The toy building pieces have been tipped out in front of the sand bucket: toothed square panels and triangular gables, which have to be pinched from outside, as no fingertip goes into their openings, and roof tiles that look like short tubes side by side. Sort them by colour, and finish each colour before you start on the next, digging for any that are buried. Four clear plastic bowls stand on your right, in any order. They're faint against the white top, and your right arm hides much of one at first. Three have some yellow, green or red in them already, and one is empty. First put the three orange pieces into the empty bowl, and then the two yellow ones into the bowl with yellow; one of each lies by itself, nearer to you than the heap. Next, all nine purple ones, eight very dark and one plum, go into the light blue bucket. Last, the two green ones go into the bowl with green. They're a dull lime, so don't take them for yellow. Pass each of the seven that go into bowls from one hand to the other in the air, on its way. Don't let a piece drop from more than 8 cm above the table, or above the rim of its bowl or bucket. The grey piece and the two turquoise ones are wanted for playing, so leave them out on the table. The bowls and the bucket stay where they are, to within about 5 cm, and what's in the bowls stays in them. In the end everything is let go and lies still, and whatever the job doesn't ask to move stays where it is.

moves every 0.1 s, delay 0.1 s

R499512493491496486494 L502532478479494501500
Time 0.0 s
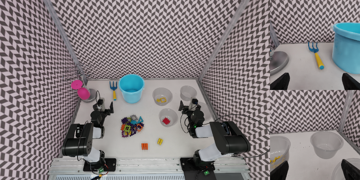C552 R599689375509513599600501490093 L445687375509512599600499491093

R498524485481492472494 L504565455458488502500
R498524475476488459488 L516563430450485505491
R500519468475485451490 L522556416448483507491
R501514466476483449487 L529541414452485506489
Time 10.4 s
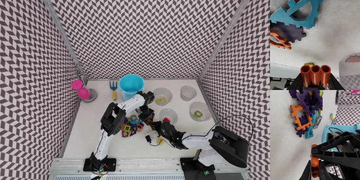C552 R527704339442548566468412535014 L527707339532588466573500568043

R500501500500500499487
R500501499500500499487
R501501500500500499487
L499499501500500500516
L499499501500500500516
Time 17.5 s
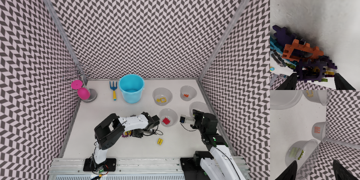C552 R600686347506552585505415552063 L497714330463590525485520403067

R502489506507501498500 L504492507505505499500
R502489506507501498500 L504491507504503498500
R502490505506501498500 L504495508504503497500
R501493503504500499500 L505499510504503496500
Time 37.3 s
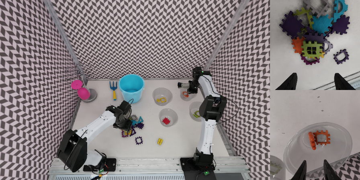C552 R613695404503598521524479595031 L483701328518598504593485468066

R500480498
R499497495496500500500
R499507491494500501500
R499506492495500500500
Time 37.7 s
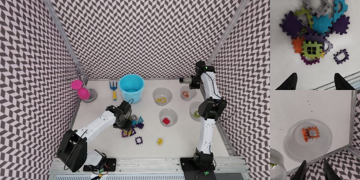C552 R613686406504597525524475594031 L483701328518598504593485468066

R499502496
R499500498
hold
hold
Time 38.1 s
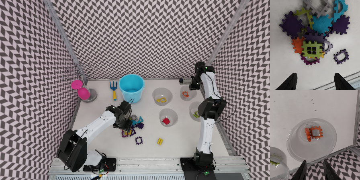C552 R613687404504597523524477594031 L483701328518598504593485468066

hold
hold
hold
hold
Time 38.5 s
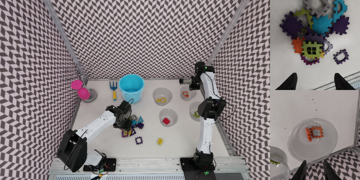C552 R613687404504598522524478594031 L483700328518598504593484468066

hold
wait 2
R500487509519498497510 L506509514506501493500
R499473517538496494510 L513518527512501486500
R493463486548494493520 L506533520508500489500
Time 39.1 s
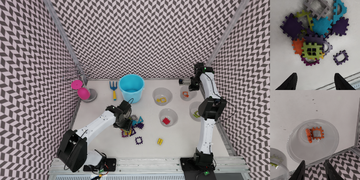C552 R613692401504598521524479595038 L484701330520598506593483468066

R489437474559492491515 L500542505502500494500
R486435454559492490515 L500530499499501497500
R483446442554492489508 L502518499
R483464438547493490505 L503507501501502497500
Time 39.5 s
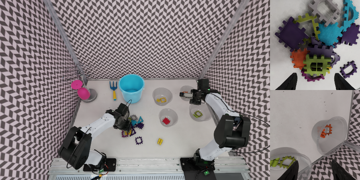C552 R608688379508584554517446582060 L483711332524597509593480470066

R484479432542494490500 L502505499501502498500
R486486440535495492500 L503509499501501498500
R487489450529495493500 L504513500501501498500
R493485477521497495500 L504516498499501499500
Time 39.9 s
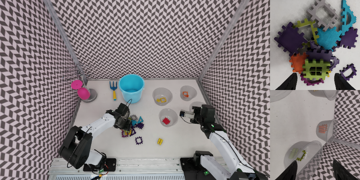C552 R602688352507561579508421561063 L484712334526596511593479469066

R498488493513499496500 L503517496
R502489503508500497500 L502513495
R502493504506500498500 L501509494
R502492504506500498500 L502505496
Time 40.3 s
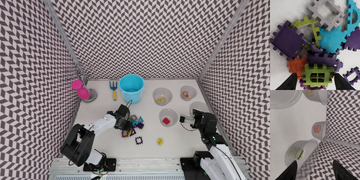C552 R600685348507552585505415552063 L484715334526596511593478469066

R502492504506500498500 L502505496
R502492503506500498500 L501505495
R502493502505500499500 L501505494
R501496502 L500505495
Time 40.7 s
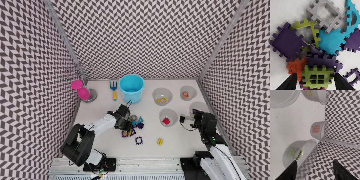C552 R600685349507550586504413550063 L484716334527596512593478469066

R501497501 L500503496
L501501498
hold
hold
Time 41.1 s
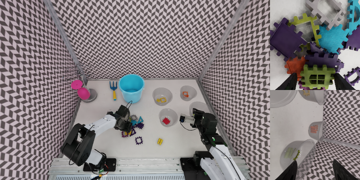C552 R600684349507548588503412548063 L484717333527596510592478469066

L500500500499500500466
L500500500499500500466
L500500500499500501480
L500500500500500501484
